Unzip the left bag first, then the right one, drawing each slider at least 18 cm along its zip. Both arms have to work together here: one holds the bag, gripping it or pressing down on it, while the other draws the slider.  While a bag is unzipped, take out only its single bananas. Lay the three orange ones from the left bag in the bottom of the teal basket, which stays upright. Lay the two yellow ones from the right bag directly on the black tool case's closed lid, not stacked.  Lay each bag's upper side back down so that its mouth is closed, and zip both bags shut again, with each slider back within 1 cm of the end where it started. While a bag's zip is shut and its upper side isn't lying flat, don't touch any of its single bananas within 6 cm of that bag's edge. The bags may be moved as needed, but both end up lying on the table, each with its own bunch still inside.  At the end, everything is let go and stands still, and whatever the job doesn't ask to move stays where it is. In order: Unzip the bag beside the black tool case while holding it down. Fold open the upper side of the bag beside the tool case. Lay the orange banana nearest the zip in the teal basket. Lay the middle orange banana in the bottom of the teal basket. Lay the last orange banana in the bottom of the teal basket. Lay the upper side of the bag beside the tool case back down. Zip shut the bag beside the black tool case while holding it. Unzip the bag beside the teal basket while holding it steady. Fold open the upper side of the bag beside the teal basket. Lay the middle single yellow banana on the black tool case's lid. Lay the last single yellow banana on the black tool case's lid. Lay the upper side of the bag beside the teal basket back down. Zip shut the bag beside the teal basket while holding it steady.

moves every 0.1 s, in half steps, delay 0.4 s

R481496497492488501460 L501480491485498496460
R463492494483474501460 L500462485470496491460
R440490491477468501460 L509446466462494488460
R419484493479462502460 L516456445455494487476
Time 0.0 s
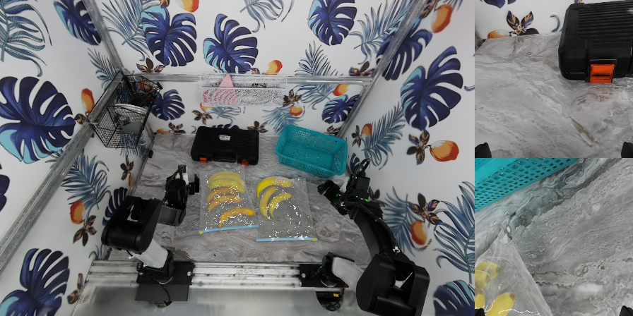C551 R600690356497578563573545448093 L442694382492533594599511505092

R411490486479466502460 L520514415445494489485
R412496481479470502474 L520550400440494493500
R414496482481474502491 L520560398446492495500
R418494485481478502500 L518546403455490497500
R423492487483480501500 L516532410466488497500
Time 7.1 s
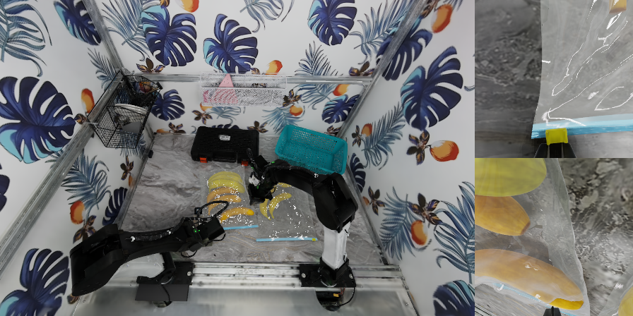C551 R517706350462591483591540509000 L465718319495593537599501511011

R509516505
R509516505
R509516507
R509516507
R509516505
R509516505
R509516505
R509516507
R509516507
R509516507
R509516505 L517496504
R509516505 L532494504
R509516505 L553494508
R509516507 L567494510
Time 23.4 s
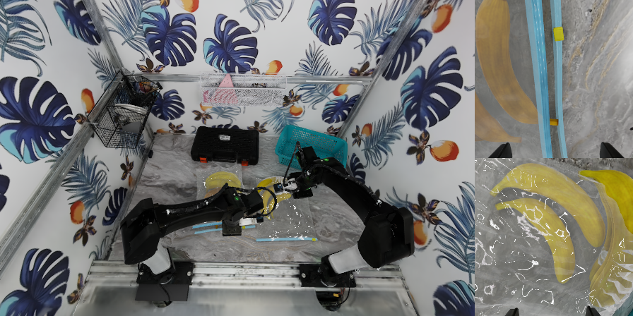C551 R557685354476596516480479596047 L496694323494598520506521402063

L499484513513496495500
L500486511510496493500
L501490508507498495500
L500498504
hold
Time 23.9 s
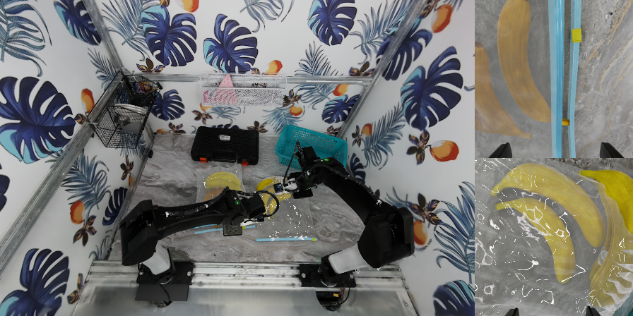C551 R557685354476596516480479596047 L496693326493596529509529405063

hold
hold
hold
L502510499516500502526
L503522501532500504526
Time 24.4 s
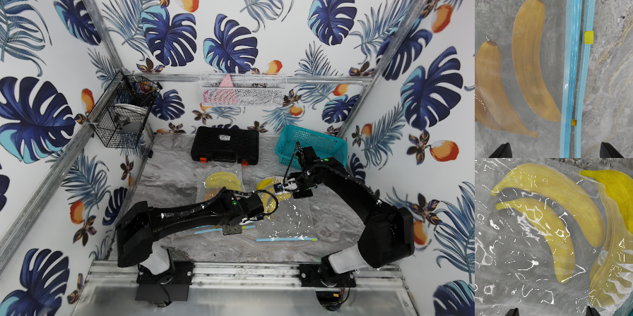C551 R557685354476596516480479596047 L496692327495594533511533406063

L502530504546500506514
L505528513552498504500
L508522534556496500500
L507522547558494499500
L504524566559494501500
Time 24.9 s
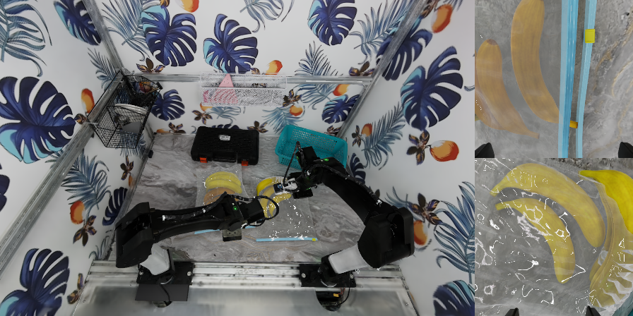C551 R557685354476596516480479596047 L495695326493592540508540409088

L502526577560496503500
L506498571544496501500
L508470560530498498500
L511436552514498496500
L510416544504500498500
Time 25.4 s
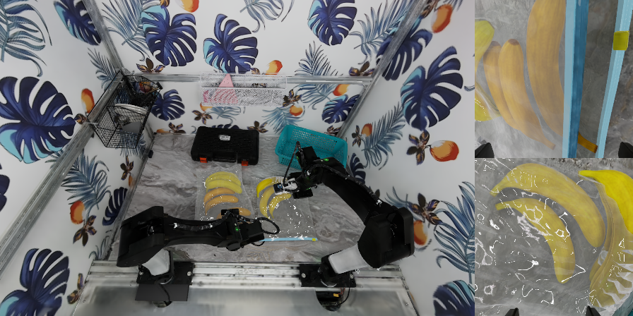C551 R557685354476596516480479596047 L494701330491575566505566425089

L510398544499502498500
L501398539492502501500
L493412535487504505500
L489422535482506508500
L490426537482506508500
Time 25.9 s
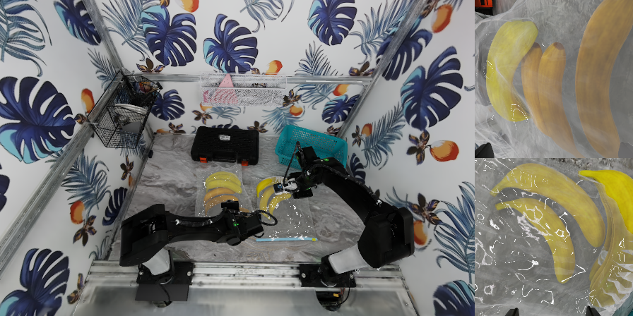C551 R557685354476596516480479596047 L495695340491565575509576435089

L489426540482506508500
L490428543483506507500
L492434547483508507500
L493444551482508508500
L496454556480508509500
